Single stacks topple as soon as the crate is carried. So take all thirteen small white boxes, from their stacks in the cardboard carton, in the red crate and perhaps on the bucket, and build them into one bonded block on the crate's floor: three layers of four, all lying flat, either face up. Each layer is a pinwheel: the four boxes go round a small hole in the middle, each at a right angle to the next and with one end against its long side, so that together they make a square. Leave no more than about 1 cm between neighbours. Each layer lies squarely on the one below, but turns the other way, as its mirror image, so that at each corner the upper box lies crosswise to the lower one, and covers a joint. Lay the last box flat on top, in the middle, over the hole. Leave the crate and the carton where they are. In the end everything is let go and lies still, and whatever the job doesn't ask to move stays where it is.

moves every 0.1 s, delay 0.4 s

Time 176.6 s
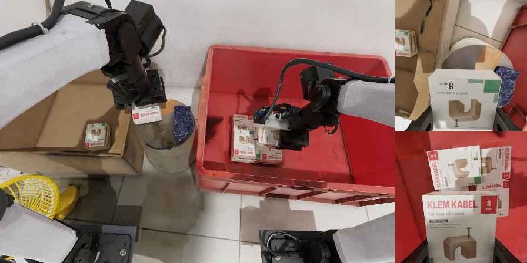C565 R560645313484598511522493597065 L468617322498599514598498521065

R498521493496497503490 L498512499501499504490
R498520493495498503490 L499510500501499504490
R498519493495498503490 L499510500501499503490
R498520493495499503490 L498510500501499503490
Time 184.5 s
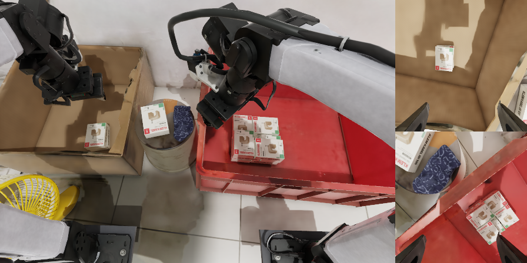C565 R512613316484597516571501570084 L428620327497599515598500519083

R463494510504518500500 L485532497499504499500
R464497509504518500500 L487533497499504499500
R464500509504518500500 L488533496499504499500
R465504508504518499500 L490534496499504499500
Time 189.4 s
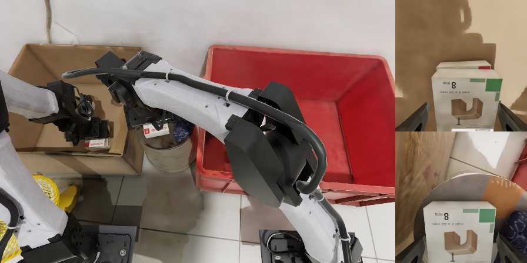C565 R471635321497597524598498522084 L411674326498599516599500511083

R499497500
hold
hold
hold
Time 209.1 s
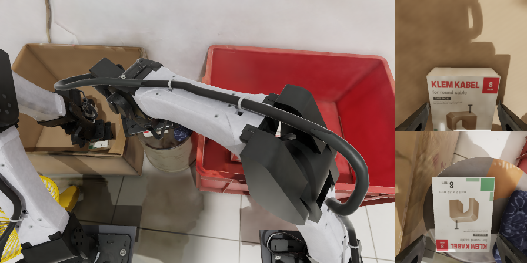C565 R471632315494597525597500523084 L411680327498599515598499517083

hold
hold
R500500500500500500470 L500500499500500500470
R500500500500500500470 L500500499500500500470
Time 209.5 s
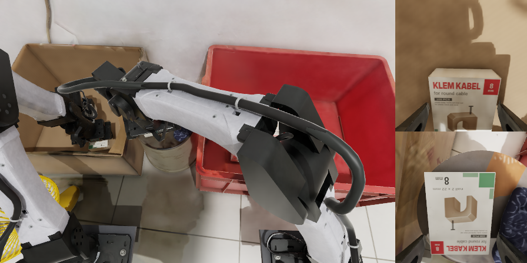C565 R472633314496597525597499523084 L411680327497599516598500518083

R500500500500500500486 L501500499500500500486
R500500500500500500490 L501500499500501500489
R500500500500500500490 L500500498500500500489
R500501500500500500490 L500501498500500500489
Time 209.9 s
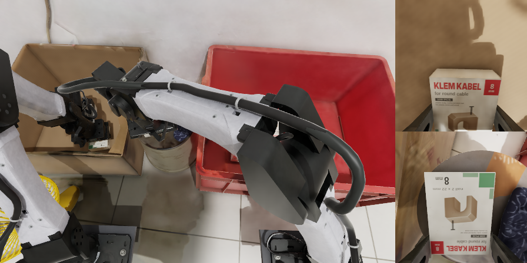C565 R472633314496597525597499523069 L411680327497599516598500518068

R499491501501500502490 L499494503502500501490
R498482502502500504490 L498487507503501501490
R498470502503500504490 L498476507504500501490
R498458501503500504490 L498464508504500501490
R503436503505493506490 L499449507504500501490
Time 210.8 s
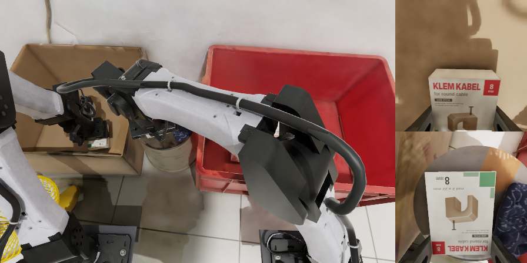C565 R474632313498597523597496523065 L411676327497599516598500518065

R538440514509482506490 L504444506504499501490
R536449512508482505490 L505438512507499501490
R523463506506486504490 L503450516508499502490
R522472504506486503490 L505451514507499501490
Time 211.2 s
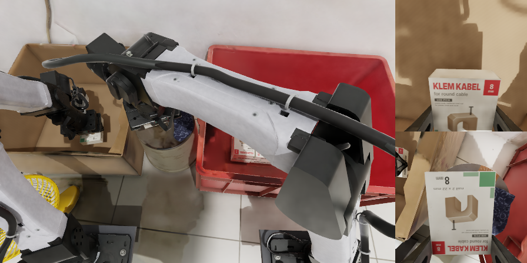C565 R476615314490596527594500534065 L411664326497599516598500518065

R525474505506486503490 L508451509505499501490
R522473505506488504490 L507456510506499501490
R525469507507488504490 L508451513508499502490
R527470507507487504490 L511448509506499501490
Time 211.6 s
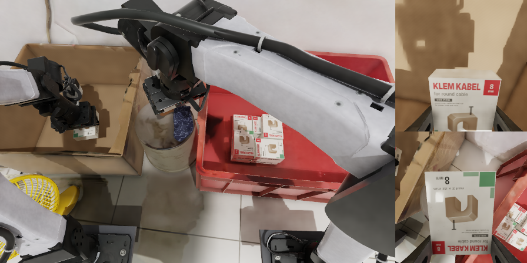C565 R487605319485594531590500544065 L413652326497599516598500519065

R523474505506488504490 L509455508506499501490
R524475506507488503490 L511452511507499501490
R526477505507486503490 L514450507506499501490
R522478504506488503490 L513456507506499501490
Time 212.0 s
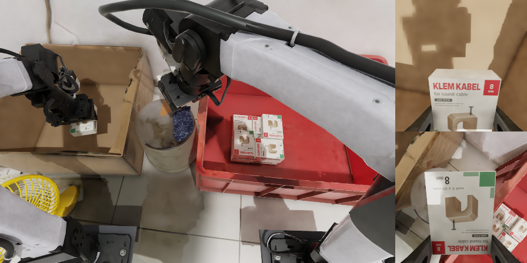C565 R494604321483594531585498552065 L415643326497599516598500520065

R525479506507487503490 L515453508508498501490
R525481506507486502490 L518452505506498500490
R521482503506488502490 L516458504506498500490
R522485505506487502490 L519457506507498501490
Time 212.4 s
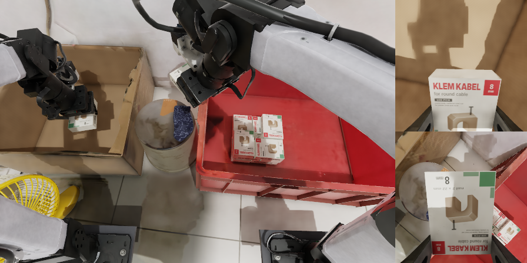C565 R504603324481593531580496560065 L421632325498599514598500519065

R524488506506486502490 L523456503506498500490
R520487504506488502490 L519462503506498500490
R522489505506487501490 L517465505507498500490
R523491505506486501490 L517469502505498500490
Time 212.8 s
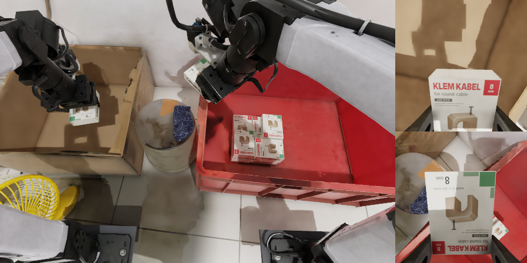C565 R512603326480593531574494566065 L426623325498599515598499520065

R528496508505485501490 L522470501504498500490
R530499508505484501490 L523470501505498500490
R527502508504483501490 L523472501505497500490
R525506507503483500490 L524474500504497500490
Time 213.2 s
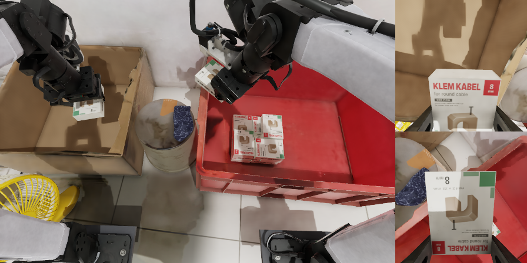C565 R520607329480593529568492573065 L432616325498599515598499520065

R523511507503483500490 L525476501504497500490
R522517507501483500490 L525479501504497500490
R522523505500483500490 L525485500503497500490
R521524506500483500490 L524489499502497500490
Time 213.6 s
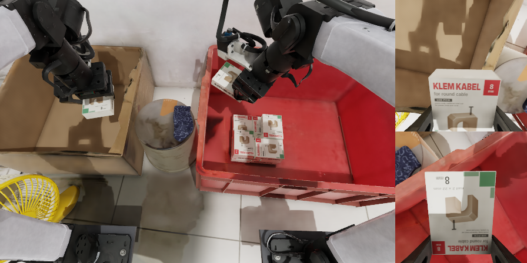C565 R530610332479594528561490578065 L439613324498599514598499520065

R519524505500483500490 L524493499502497500490
R518524506500483501490 L524497500501497500490
R515526505500483501490 L524502500
R514528504500483502490 L523504500
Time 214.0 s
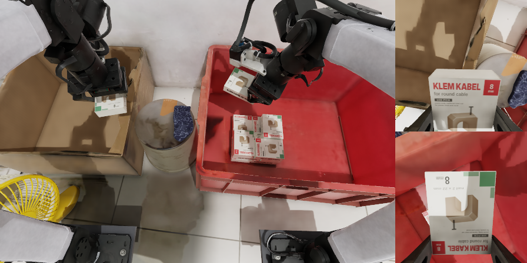C565 R540618335479595524550489586065 L449609323498599515598499520065

R511530503499483502490 L522505500501497500490
R509530502499483502490 L521508501502497500490
R506531502499484503490 L520513500
R504531502499484503490 L518517497
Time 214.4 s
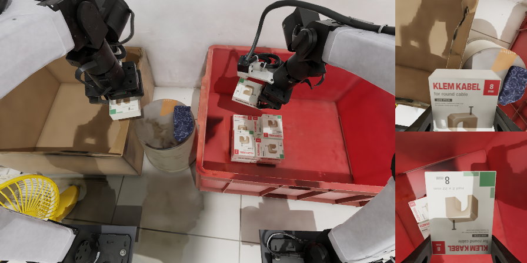C565 R547628337478596519538490592065 L458611322497599513598500521065

R503530501499485503490 L514520494498498501490
R501525501499486503490 L510519494498498501490
R500519502500488504490 L507517495
R499513504502492504490 L504516495
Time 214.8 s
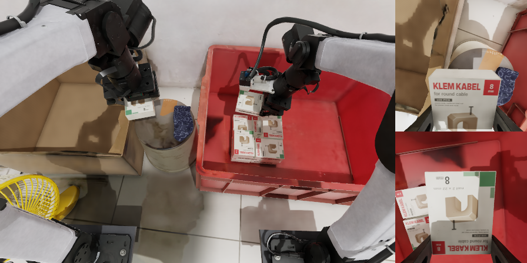C565 R550641337477597512525494597065 L465613323498599516598498522065

R498508506503495504490 L501516495
R498506504502497504490 L499515495
R498506501501498504490 L498514496
R498507500501498504490 L499512496
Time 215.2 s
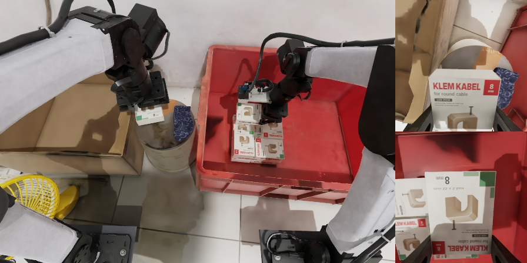C565 R551652336477597505514498599065 L469619323499599516597498523065

R498506500501498504490 L499512496
R498505500501498504490 L499511496
R498505500500498504490 L499511496
R498502500500499504490 L499508496
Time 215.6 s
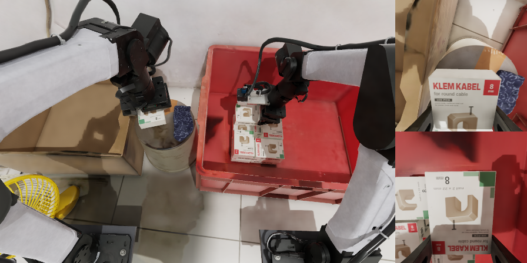C565 R551655338477597506512496599065 L470623322499599515597498523065

R498499501501499504490 L499505496
R498496502502499504490 L499504496
R498496502501499504490 L499503496
R498495502501499504490 L499503496
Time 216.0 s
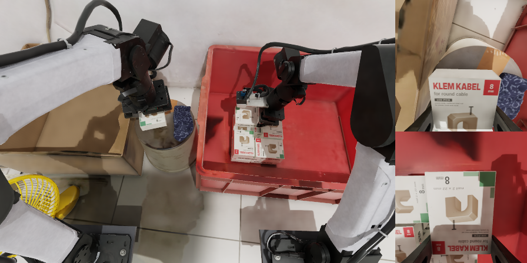C565 R551658337477597506511497599065 L470626322498599515597498524065

R498495502501499504490 L499503497
R499495502501499504490 L499502497
R499496502501499503490
R499496502
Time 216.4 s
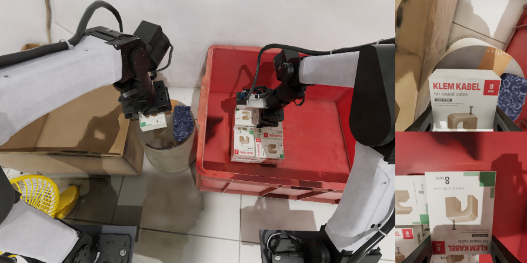C565 R551659337477597506511497599065 L470626322498599515597498524065

R499497502
R500497502
R500497503
R501497503
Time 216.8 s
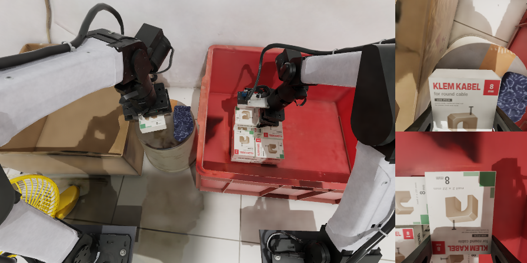C565 R551658337474596506511497599065 L469627321497599514597499523065

R501505503 L500504501
R502511504 L500507501
R502515502 L500510500
R502519499 L499510499
R501517496 L499508499
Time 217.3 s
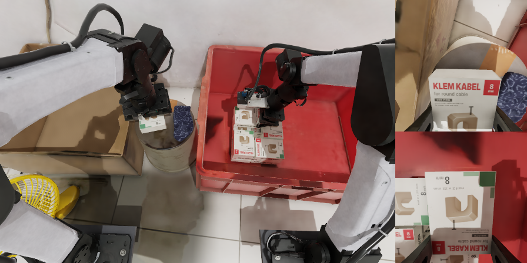C565 R551658337473596506510497599065 L469627321497599515597499524065

R502514494498500498490 L499508499
R502511493497500498490 L500510500
R503512490496500497490 L500511499
R504513488495500497490 L499512498
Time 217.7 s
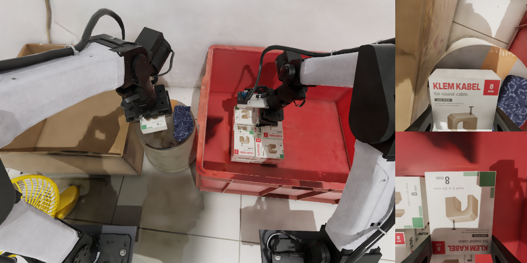C565 R551660339473596508510495599065 L470629322498599516597499524065

R505514487495500496490 L499511499
R504513488495500496490 L500508499
R504512489496500497490 L500505499
R503512490496500497490 L500503499
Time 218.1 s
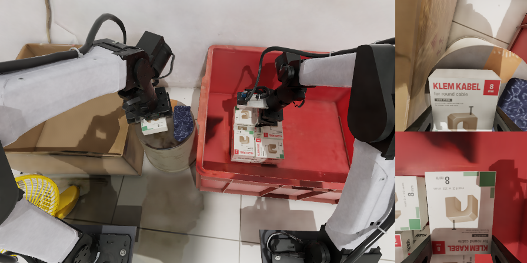C565 R551661339473596508510494599065 L470632322498599516597499524065

R503512489496500497490 L500503500
R503512489496500497490 L500503500
R502510490496500498490 L500503500
R501506494 L500502500
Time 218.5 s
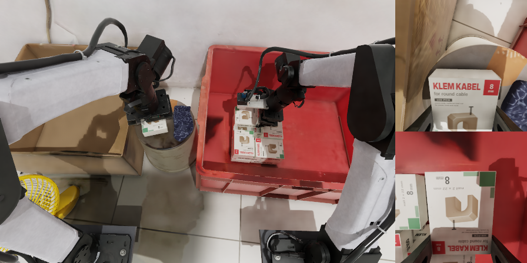C565 R552662339474596508510494599065 L470633322498599515597499524065

R500502498
hold
hold
hold
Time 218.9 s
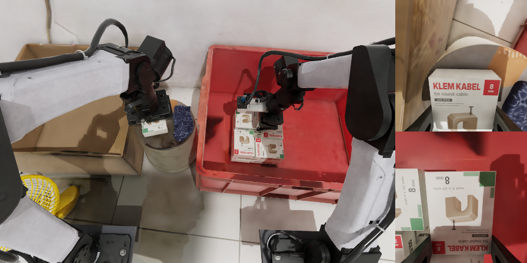C565 R553664337476597505510497599065 L470634322497599515597499524065

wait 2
R499499501501500500520 L500499501501500500519
R499498502501500501520 L501498502502500499519
R499488507504500501513 L501489504504500498513
R498477513507500501500 L501481503506500498500
R497465513508500502500 L501469502506500498500
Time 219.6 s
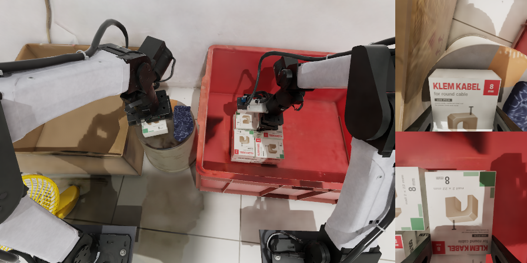C565 R553665336476597505510498599068 L469634322497599514597499524068

R498453513508500502500 L500458502507500497500
R497444513509500502500 L500448502507501498500
R497442515509500502500 L501439506509502498500
R484435513509508502500 L498436507510503498500
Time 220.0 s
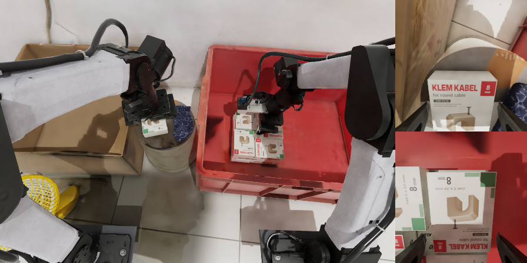C565 R553664336476597504510498599084 L470633322498599516597498523083

R471428512509515503500 L496436506510505499500
R460422509508522503500 L490438505510506499500
R455422507507526503500 L486440504510506500500
R461431507506526503500 L482447503509506500500
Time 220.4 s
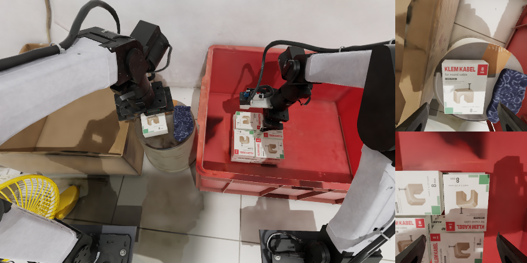C565 R553654334476597504511499599084 L469622321498598518597498523083

R468439507506525503500 L478454503509505500500
R472445507506524503500 L477460502508504500500
R480456508506519502500 L483468501506504500500
R477456507506518502500 L482469501507504500500
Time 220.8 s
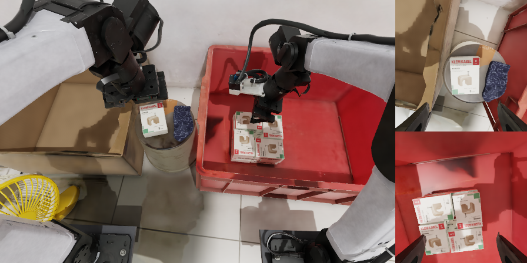C565 R541635332476597509526497597084 L467607321498597523598497518083

R473455505505519502500 L479470501507504500500
R474457506505517502500 L480471500506503500500
R472457506506518502500 L480471499506504499500
R472458506506519502500 L479473499507505499500
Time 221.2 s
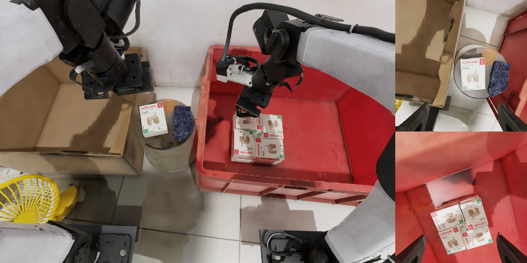C565 R532626330478597512543499590084 L461600321498597526599498515083

R467460504505520502500 L475475498507505499500
R464462504504520502500 L475477497506505499500
R464468504503520501500 L476481495505506499500
R464476504503520501500 L477485495505506499500
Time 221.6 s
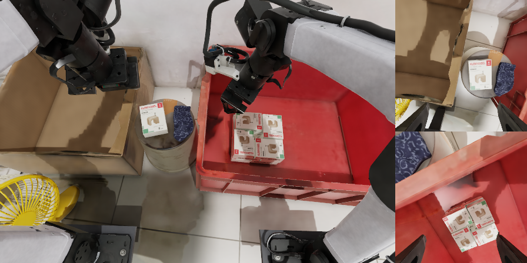C565 R524619329481597512555500584084 L455596321497596527599499514083

R464482503502520501500 L477489494504506499500
R464482502502520501500 L477493493503506500500
R463483503504520501500 L477498495503507500500
R462484503504520502500 L478500496503507499500
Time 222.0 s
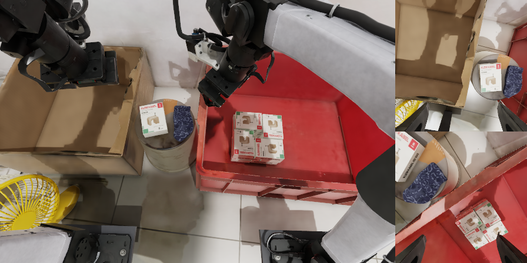C565 R512609327483597516567499575084 L446592321496595532599500513083

R462489502504520502500 L478500496502507499500
R462493502504520502500 L479500496502507499500
R464499501504520501500 L480501496503507499500
R464503501504519502500 L480503496503507499500
